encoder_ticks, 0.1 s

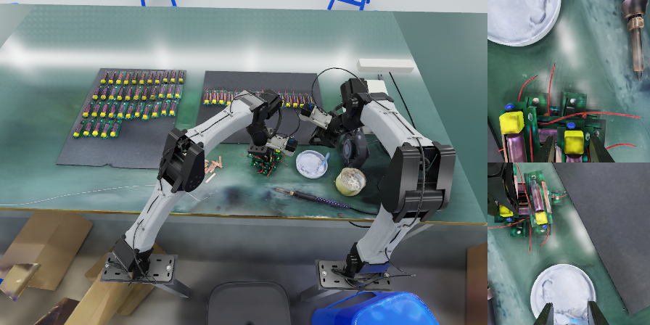R joints 4 104 84 -54 -26 -58, 390 -208 135, 21 46 -87, 91 -41 1, 29. L joints -40 144 136 -74 20 69, 355 -67 71, -13 -34 -93, -93 36 0, 29. Camera -131 3 836, 52 2 -86, 3 -100 0
2096,3233,3007,1429,1751,1384,29,1590,3688,3594,1201,2275,2837,29

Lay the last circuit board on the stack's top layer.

2096,3233,3007,1429,1751,1384,30,1590,3673,3593,1203,2279,2836,30
